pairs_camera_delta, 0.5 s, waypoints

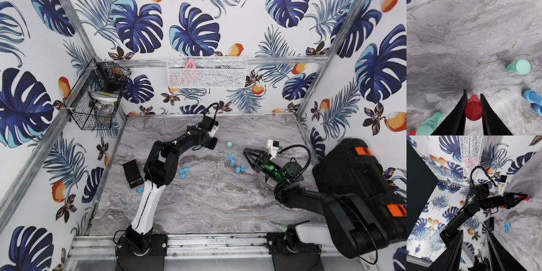R 181 71 771, -77 -56 30, 7 39 92, 40. L 44 45 1037, 30 22 93, 86 35 -37, 25. Camera 881, -2 -63 -77

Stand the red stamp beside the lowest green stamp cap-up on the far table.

R: position x=+0 y=+5 z=+2 rotation rx=-1.1 ry=-0.2 rz=-0.4 grip=-1 | L: position x=-3 y=+4 z=+11 rotation rx=+1.0 ry=-1.4 rz=+1.2 grip=-6
